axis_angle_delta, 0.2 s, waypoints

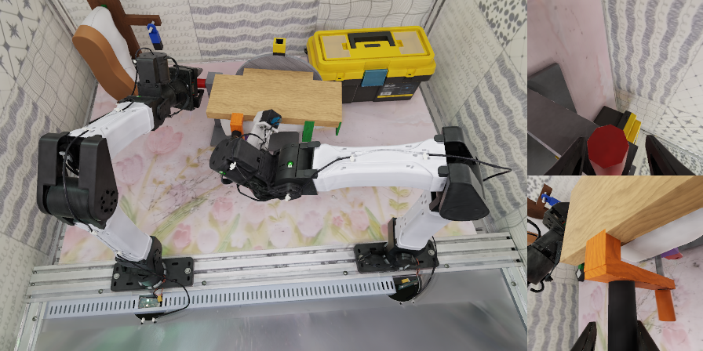R 207 80 236, 78 36 -51, -13 -71 -70, 35. L 463 170 191, 77 -42 -48, 48 -9 87, 55. Camera -192 26 833, 48 -2 -88, -7 -100 -2

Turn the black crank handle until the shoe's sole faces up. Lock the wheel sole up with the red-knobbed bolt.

right position: -0.2 -0.7 -0.9; rotation: -0.97 0.26 0.00 2.0; gripper: 3.8
left position: -0.7 -0.6 -0.4; rotation: -0.05 1.00 0.00 1.6; gripper: 5.6
